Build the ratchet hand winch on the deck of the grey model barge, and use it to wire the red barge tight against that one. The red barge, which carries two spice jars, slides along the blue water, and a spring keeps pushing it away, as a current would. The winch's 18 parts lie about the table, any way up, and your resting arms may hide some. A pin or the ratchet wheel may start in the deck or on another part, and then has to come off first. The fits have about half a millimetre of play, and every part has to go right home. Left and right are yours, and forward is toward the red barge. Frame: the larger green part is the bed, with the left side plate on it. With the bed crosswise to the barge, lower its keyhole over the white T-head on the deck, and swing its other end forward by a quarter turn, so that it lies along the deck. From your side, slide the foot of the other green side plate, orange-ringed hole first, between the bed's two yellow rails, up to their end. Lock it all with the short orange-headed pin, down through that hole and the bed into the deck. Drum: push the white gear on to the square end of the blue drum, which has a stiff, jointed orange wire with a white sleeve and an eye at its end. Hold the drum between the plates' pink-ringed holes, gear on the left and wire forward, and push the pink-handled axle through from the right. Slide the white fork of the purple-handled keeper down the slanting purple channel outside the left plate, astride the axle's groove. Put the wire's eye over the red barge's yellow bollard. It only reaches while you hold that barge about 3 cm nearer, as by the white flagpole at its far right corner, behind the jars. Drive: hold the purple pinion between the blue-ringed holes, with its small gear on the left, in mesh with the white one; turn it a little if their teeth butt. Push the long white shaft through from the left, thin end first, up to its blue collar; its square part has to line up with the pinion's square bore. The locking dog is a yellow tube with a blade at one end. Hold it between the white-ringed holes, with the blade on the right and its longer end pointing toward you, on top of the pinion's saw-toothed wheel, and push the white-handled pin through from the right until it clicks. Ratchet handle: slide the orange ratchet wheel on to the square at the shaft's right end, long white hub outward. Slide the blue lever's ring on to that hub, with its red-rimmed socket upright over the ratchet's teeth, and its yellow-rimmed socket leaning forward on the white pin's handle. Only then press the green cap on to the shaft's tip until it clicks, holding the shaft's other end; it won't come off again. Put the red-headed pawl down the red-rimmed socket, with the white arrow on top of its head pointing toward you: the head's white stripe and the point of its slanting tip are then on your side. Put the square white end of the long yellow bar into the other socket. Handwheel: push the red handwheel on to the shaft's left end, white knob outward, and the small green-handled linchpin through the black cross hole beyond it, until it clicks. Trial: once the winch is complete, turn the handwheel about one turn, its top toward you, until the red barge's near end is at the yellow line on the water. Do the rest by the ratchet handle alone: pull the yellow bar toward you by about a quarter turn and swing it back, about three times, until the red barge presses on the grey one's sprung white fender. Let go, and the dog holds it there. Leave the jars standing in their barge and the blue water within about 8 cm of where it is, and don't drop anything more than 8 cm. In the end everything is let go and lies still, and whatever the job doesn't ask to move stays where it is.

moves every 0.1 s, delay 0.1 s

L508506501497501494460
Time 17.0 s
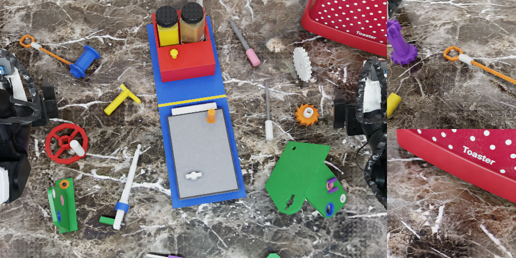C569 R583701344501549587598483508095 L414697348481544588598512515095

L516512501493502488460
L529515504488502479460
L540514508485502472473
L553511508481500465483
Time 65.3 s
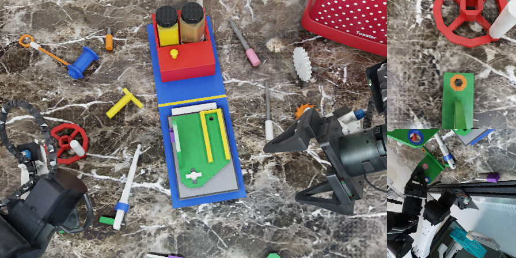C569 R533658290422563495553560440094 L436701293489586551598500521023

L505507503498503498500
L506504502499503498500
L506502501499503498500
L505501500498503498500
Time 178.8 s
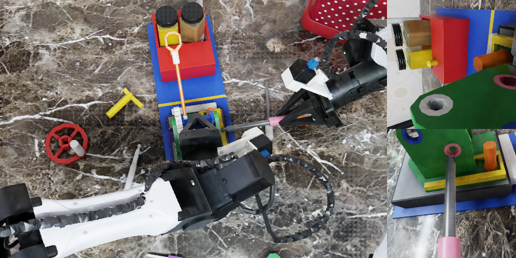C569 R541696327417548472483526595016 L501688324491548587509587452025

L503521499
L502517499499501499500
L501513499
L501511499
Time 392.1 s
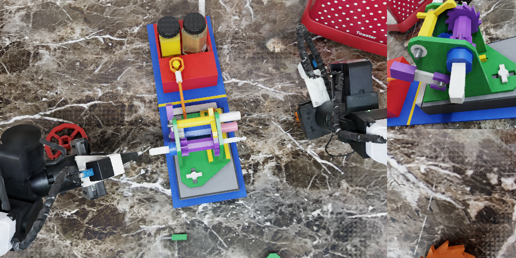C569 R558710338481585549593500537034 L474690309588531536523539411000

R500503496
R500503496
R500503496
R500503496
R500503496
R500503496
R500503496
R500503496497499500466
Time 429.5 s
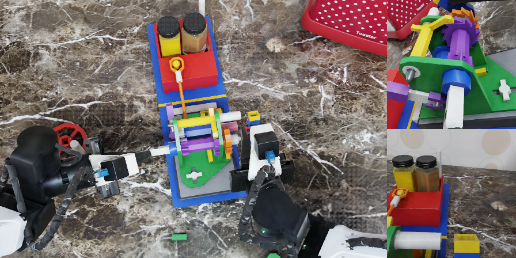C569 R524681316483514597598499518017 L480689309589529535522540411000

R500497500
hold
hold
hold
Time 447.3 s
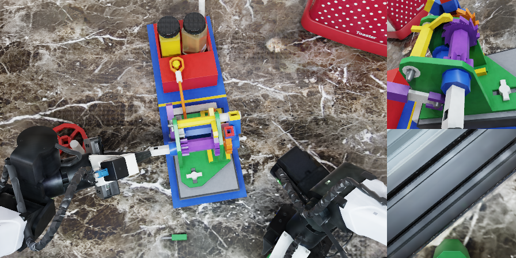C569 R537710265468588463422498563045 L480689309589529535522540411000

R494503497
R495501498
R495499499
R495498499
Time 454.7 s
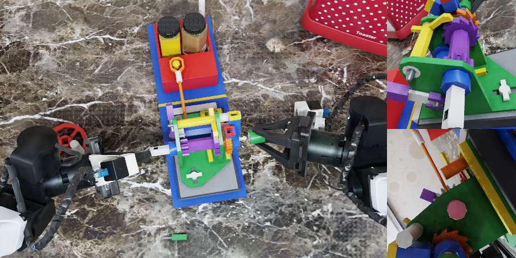C569 R528689316408524530507587451024 L480689309589529535522540411000

R496498499500497502490 L502498501504501501500
R496498499500497502490 L502498501504501501500
R495498499500496502490 L502497501504501501500
R495499499499496502490 L502498501504501500500
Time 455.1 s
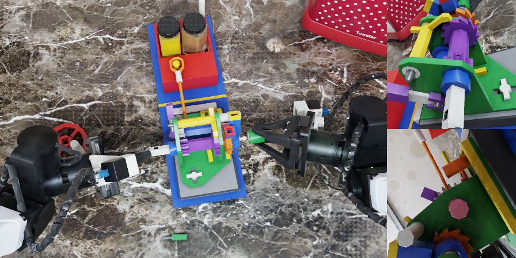C569 R528689316407524530507588452024 L480689309589530535521542412000

R495500500499496502490 L502498501503501500500
R496499501499497502490 L502498501
R497498501500498502490 L502498501
R497498501 L502498501
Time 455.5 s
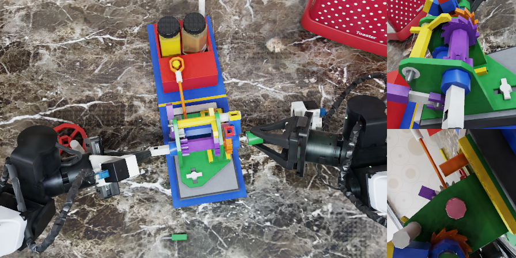C569 R527689316407523528507587452024 L480689309589530535521542412000

R498498500 L502498501
R498499500 L502498501
L502498501
L502498501
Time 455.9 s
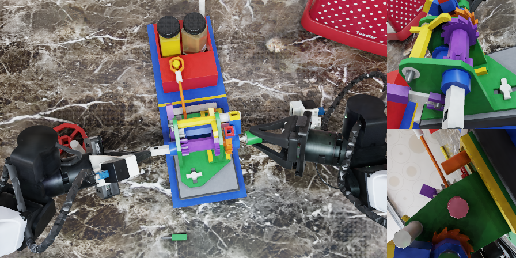C569 R526689316406522527507587452024 L480689309589530535521543412000

L502498501
L502498501
L502498501
L502498501
L502498501
L502498501
R499500500 L502498501
R498500500 L502498501
R498500501500499500490 L502498501
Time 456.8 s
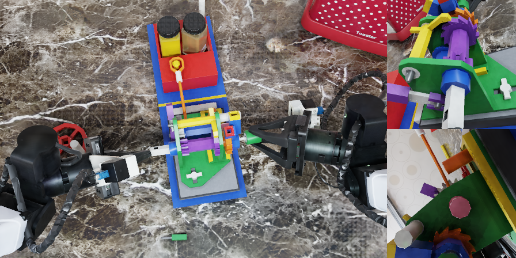C569 R526689316406522526506587452024 L480689309589530535521543412000

R498500501 L502498501
R498500501 L502498501
R497499500 L502498501
R497499500 L502498501
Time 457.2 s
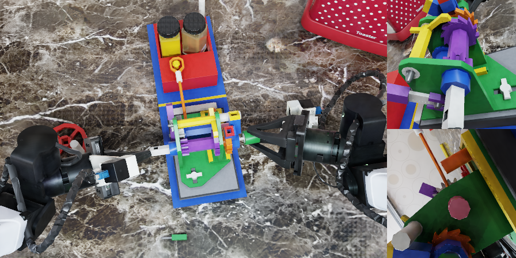C569 R525689316406522525507587451024 L480689309589529535521543412000

R497500500 L502498501
R498500501 L502498501
L502498501
L502498501
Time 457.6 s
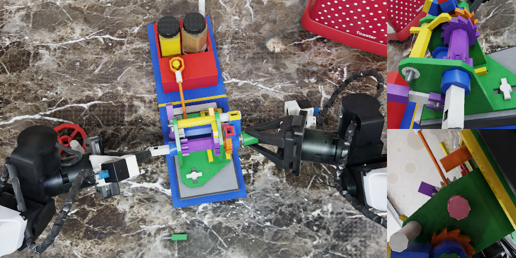C569 R525689316406521525507587451024 L480689309589529535521543412000

L502498501
L502497501
L502498501
L502498501
L502498501
L502498501
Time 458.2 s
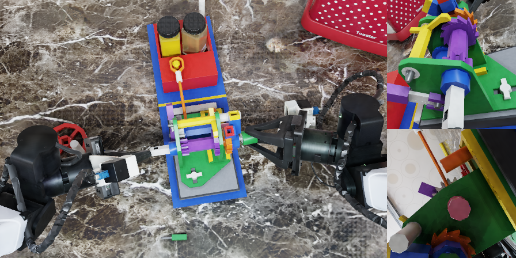C569 R524689316406522525507587451024 L480689309589529535521543412000

L502498501
L502498501
L502498501
L502498501
R498499498500499501490 L502497501
R495498497 L503496500
R493498496500497502490 L503496500
R492498494500496502490 L503496500
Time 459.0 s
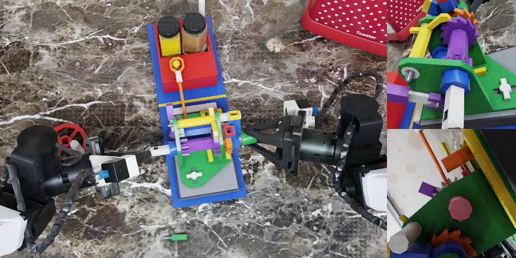C569 R524689316406521525507587452024 L480689309589530535521542412000

R493498493500496502490 L503496500503501500500
R491498492499495502490 L503496501503501500500
R492498492499495502490 L503496501
R492498492499495502490 L503496500
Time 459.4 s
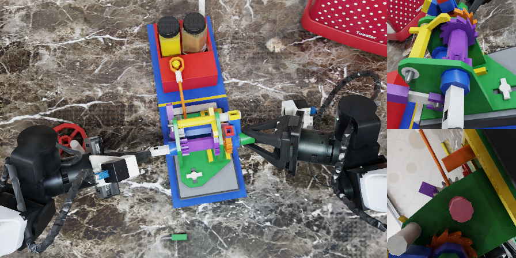C569 R523689316405521525506587452024 L480689309589530535521542412000

R492498492500494502490 L503496501
R492498492500494501490 L503496501
R492498492500494501490 L503496501
R492498492500494501490 L503496501
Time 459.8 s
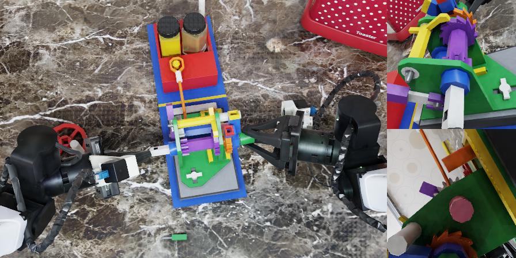C569 R523689316405520525506587452024 L480689309589529535521542412000

R492498492500494501490 L503496501
R492498492500494501490 L503496501
R492498492500494501490 L503496501
R492498492500494501490 L503496501
R492498492500495501490 L503496501
R492498492500494501490 L503496501
R492498492499495501490 L503496501
R496499495500497501490 L502497502502500500500
R501500498500499500490 L500499503
R504501500 L499500504501498501500
R506501502500501499490 L498501504
R506501501 L498501504
R505501500 L498501504
R505501500 L498501504
R505501500 L498500504
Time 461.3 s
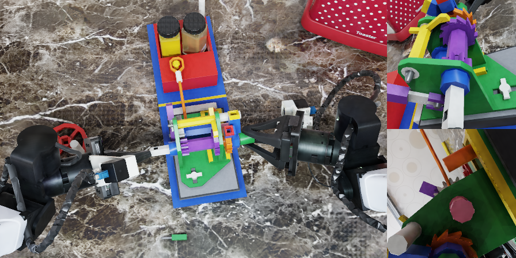C569 R523689316405520525506588453024 L480689309589529535521543412000

R505501500 L498501504
R505501500 L499501503
R504501501 L499501503
R504500501 L499501502
R504500501 L499500502
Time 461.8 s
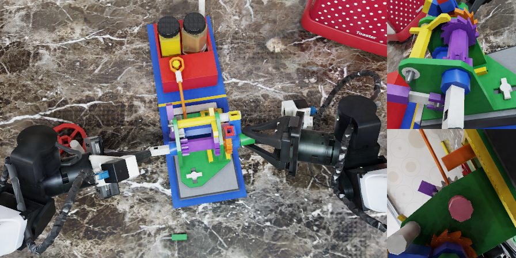C569 R523689316405521525507588453024 L480689309589529535520543412000

R504500501
R503500501
R503500501
R503500501 L501500497
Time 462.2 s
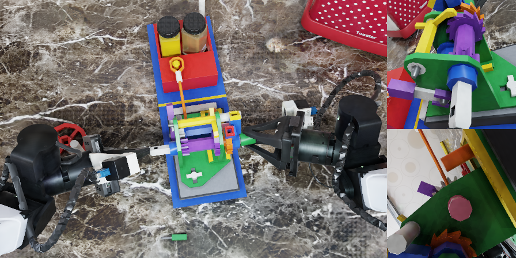C569 R523689316405521525507588452024 L480689311588530538522544413000

R503500501 L501500497
R503500501 L501500497
R503500501 L501500497
R503500501 L501500497
R503500501 L501500497
R503500501 L501500497
R503500501 L500500497
R503500501 L500500498
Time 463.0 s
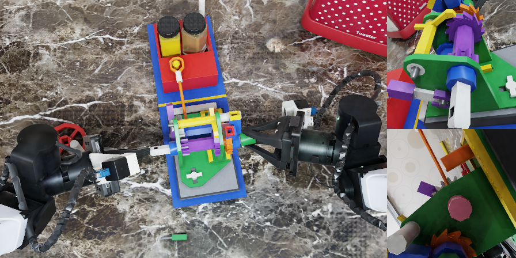C569 R523689316405521525507588452024 L480689310588530537522544413000

R503500501 L500501498
R503500502500501501528 L498502497499500500500
R503500502500501501528 L495503496498500501500
R499500500500500501523 L492502495
R490500495 L489500495498500501500
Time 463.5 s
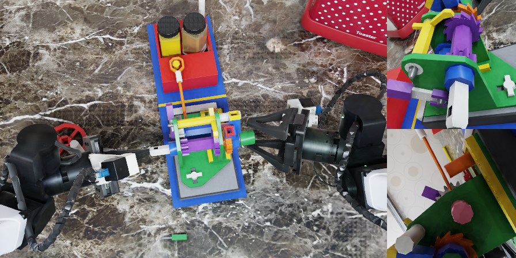C569 R526689317406521528505588452051 L479689310588531536521543412000

R489501493500497500500 L487498495
R489502492499497500500 L487497494
R494503494 L488495495
R499503495 L489493497
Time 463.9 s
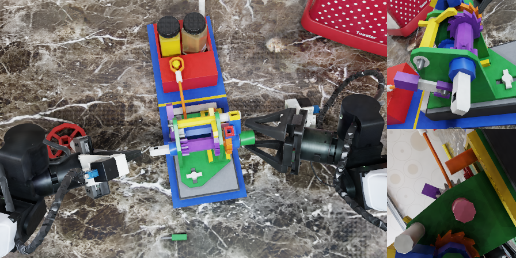C569 R524689316406520526506588453051 L476688309588531537522543412000

R502503494498498499500 L491493499500500500500
R503503492498497499500 L493492501
R508502490498497499500 L496494501
R511500489499497499500 L498495502
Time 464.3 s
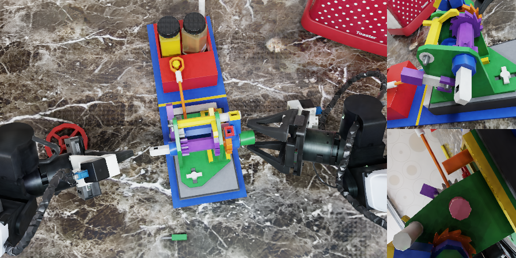C569 R526689316406522527507587452051 L473686308588531537522542412000

R516501494503499497500 L499495503
R519502499507501495500 L499495503
R525510516515508486500 L499495503
R530515531523513479500 L499495504
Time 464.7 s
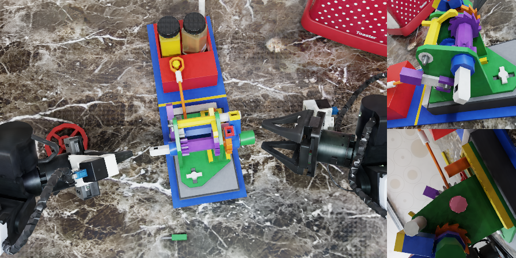C569 R533689316408524531508589456051 L473686308588531536521541411000

R539520544528518469500 L499495504
R547523552530521463500 L499496503
R556524552529521458500 L499498502
R562525550526521455500
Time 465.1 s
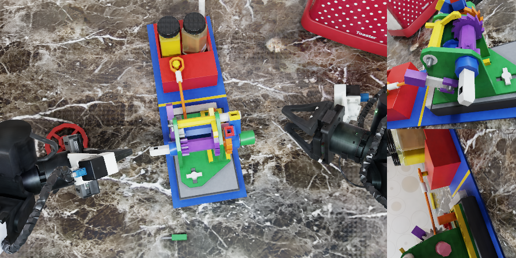C569 R545694327424536554527593475051 L473685309588530536522542412000

R570521544523521451500
R574517541521520449500
R579513534517519447500
R582511529513519446500
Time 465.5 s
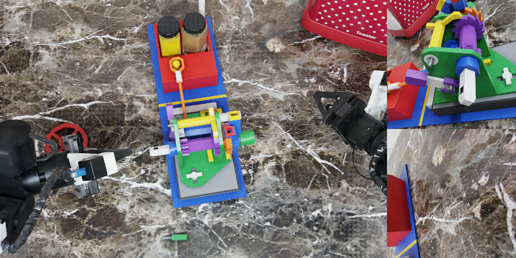C569 R565701338457550576561577484051 L472685309588530536522543412000

R582507520508518447500
R581504515504517448500
R574501508500516453500
R567499504498514458500
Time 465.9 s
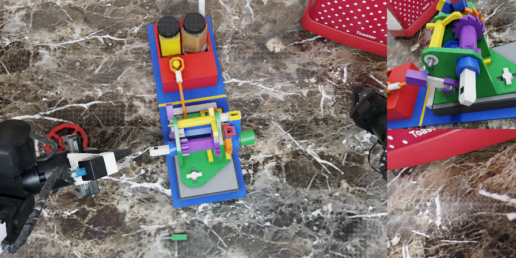C569 R589704343497556583588541475051 L472685309588530536522543412000

R554497501497512465500
R545497500496510471500
R531496501497508480500
R523496502499506486500
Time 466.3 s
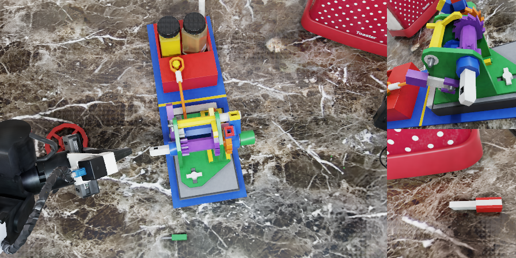C569 R604705342524556579593510464051 L472685309588530536522543412000

R514497504500504491500
R508498505501503494500
R504498506501502496500
R502497506502502498500
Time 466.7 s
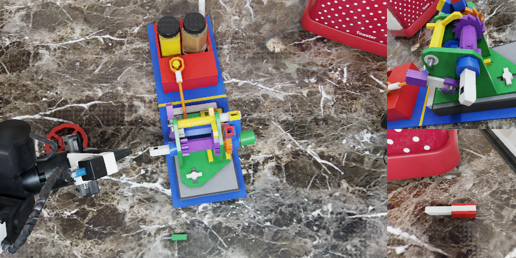C569 R609705341531556577592502461051 L472685309588530536522543412000

R501497506
R501497506
R500498506
R500498504
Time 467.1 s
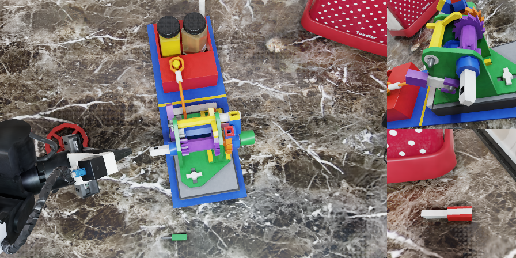C569 R610705341533555577592500460051 L472685309588530536522543412000

R498499503
R498499501
R498500501
hold
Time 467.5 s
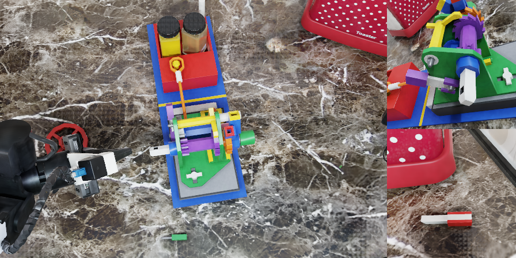C569 R610704342534554577591500459051 L472685309588530536522543412000

hold
hold
hold
R500502505500499498519
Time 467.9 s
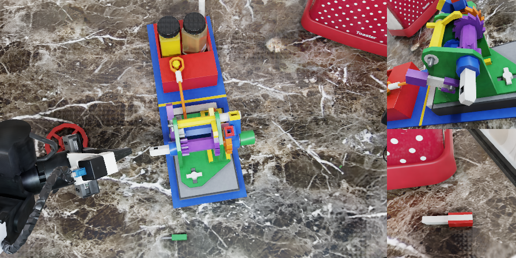C569 R610704342534554577591501459051 L472685309588531537522543412000

R501504511500499496519
R503507518499498495510
R505508521499498494500
R509509521500499495500
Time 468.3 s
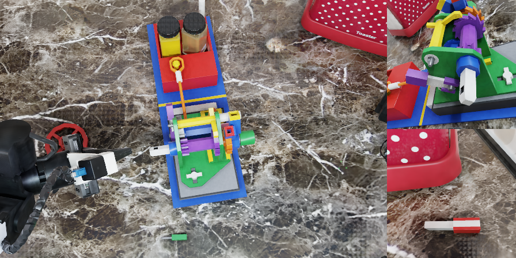C569 R610707346534554577592499460069 L472685309588531537522543412000

R511510519500499496500
R511510516500500497500
R511508514
R509506511
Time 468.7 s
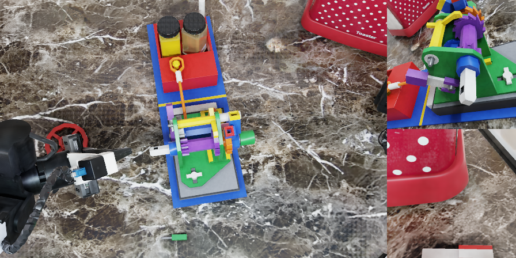C569 R612711353535554577592497461069 L472685309588531537522543412000

R508506508
R507504503
R506502500
R505500499
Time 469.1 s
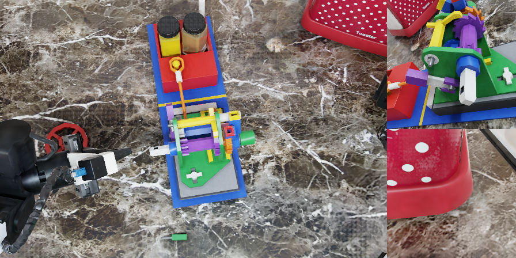C569 R612713356535553577592497461069 L472685309588531537522543412000

R505500498
R505500498
R504501498
R502501499
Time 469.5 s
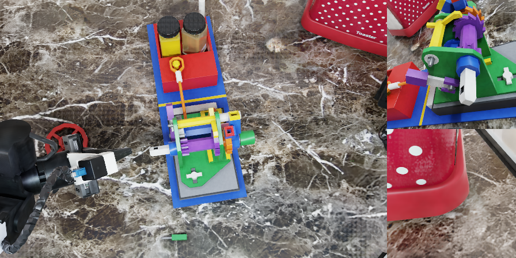C569 R614712355536553577592496460069 L472685309588531537522543412000

hold
hold
hold
hold
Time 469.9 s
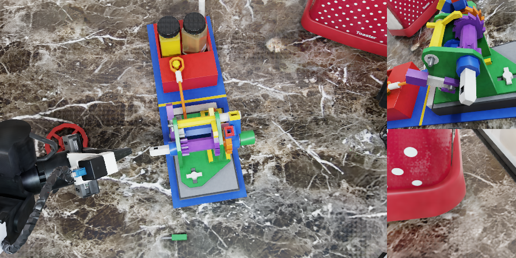C569 R614712355536553577592495460069 L472685309588531537522543412000

hold
R500501499499500501460
R500501499499500501460
R500501499499500500460
R499501500499500500460
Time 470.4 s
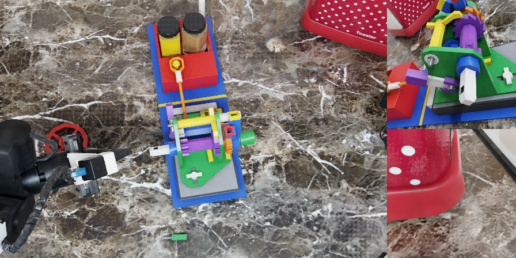C569 R614712355536553577592495460053 L472685309588531537522543412000

R499501500499500500460
hold
hold
hold
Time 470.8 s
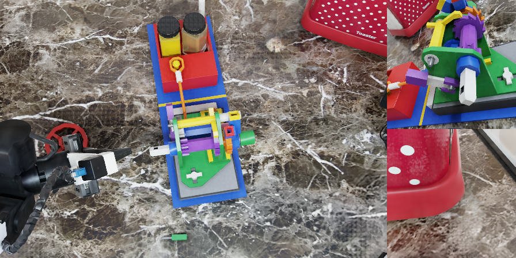C569 R614712355536553577592495460053 L472685309588531537522543412000

hold
R498497497498499501490
R497494495496499502490
R490485493493494501490
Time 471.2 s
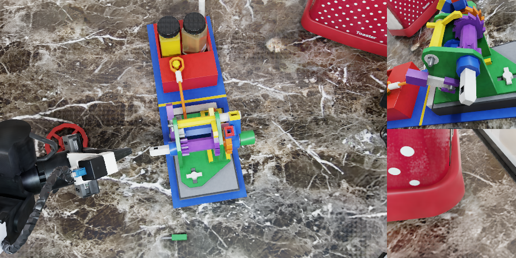C569 R614712355536554576592495460053 L472685309588531537522543412000

R484476491492489501490
R465473486490475500490
R448476480488463499490
R431486468487452500490
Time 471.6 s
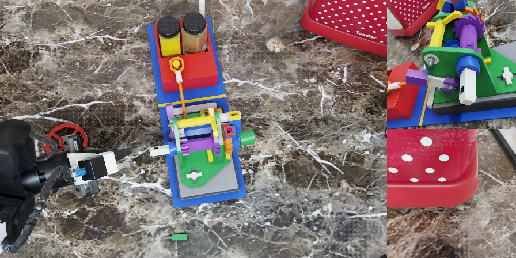C569 R609706353526560576596493473053 L472685309588531537522543412000

R421495457486446501490
R415504447489443502490
R412506442492442504490
R412507439497442507490
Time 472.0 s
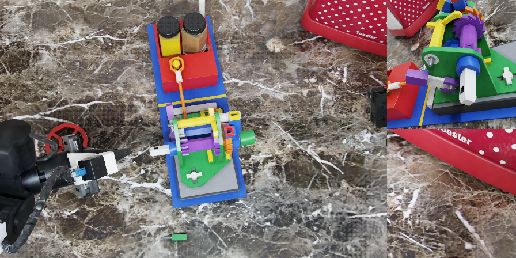C569 R591700343490567573597491521053 L472685309588531537522543412000

R414505439502443509490
R422506440506448511490
R428506441508453513490
R440504449509462513490
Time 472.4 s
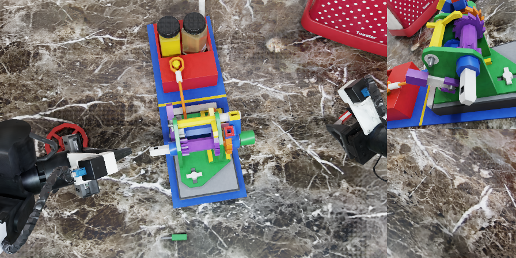C569 R569703327451566557574497567053 L472685309588531537522543412000

R450501456509468513490
R466503469508478510490
R477508480506486507490
R485513486503492505490
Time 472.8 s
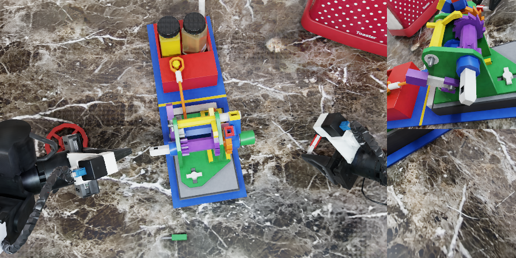C569 R557706317431557545553498585053 L472685309588531537522543412000

R490515490502495504490
R493511493501496504490
R493508494501497504490
R493505493501497504490
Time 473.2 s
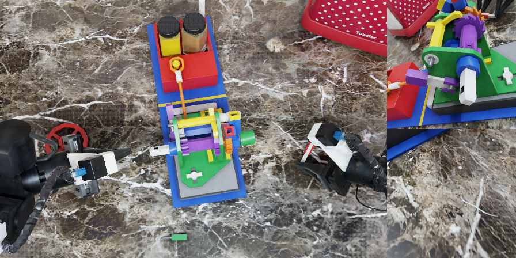C569 R555711315429556542550499586053 L472685309588531537522543412000

R493505491500497504490
R493503491499497504490
R494502491499498504490
R494502491499498503490
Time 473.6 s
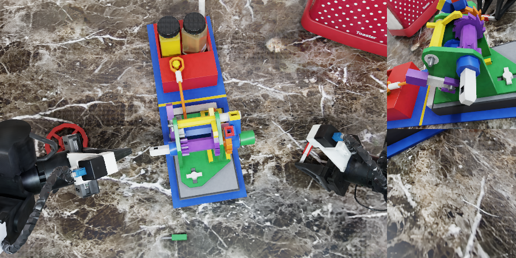C569 R555712315428555542550498587053 L472685309588531537522543412000

R494502491498498503490
R494502490498498503490
R494502490498498503490
R495502491498498503490
